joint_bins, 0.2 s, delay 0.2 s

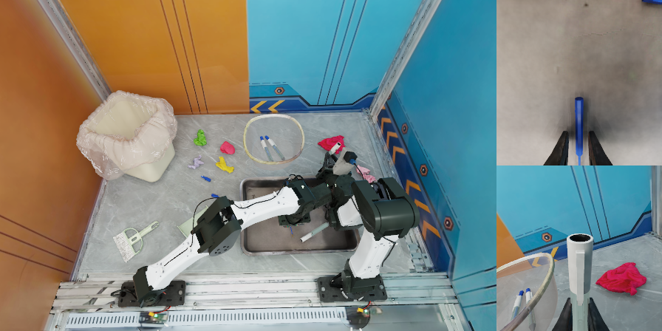R joints 4 105 21 83 7 18, 414 -289 139, 100 -3 -3, -4 -95 -31, 14. L joints -66 147 129 -71 -7 -72, 226 -141 16, 13 3 -99, 11 -99 -2, 20. Camera -120 -8 912, 55 1 -84, -2 -100 -2

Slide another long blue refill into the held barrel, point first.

128 128 128 128 128 128 0 128 128 128 128 128 128 52
